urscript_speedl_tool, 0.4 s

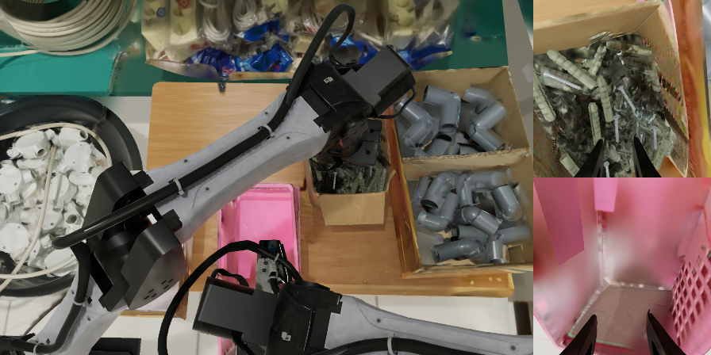R -6 656 7, -15 99 -1, 99 15 5, 42. L 126 633 278, 25 95 19, 95 -21 -23, 25. Camera 729, 0 94 35, 100 0 0

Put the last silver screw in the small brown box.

speedl(in_tool([0.000, 0.000, 0.000, 0.00, 0.00, 0.00]), a=5) # right
rq_move(138) # right
speedl(in_tool([0.006, -0.002, -0.043, 0.01, 0.00, 0.00]), a=5) # left
rq_move(183) # left
